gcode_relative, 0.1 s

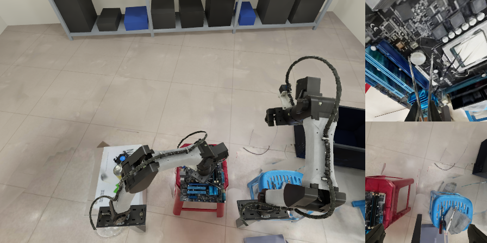R 272 -352 776, 46 -1 -89, 2 -100 2, 93. L 132 -64 519, -11 -10 -99, 76 -65 -3, 13. Camera -162 30 1423, 56 0 -83, -4 -100 -2

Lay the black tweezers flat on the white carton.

T2 G91 G1 X0.0 Y-0.1 Z0.4 A0.0 B0.0 C0.0 S6.6
